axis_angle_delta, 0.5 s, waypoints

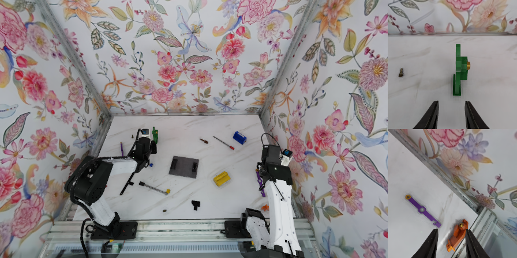R 173 -439 208, 23 -61 -76, -73 -62 28, 35. L 445 196 98, 88 3 -46, 3 -100 -2, 34. Camera -120 -61 901, 64 0 -77, -1 -100 0

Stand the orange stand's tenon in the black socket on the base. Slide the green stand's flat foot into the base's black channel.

right position: -3.5 -1.0 -4.8; rotation: 0.72 0.21 -0.66 22.6; gripper: 3.4
left position: 0.2 -1.1 -1.4; rotation: -0.44 0.87 -0.22 2.3
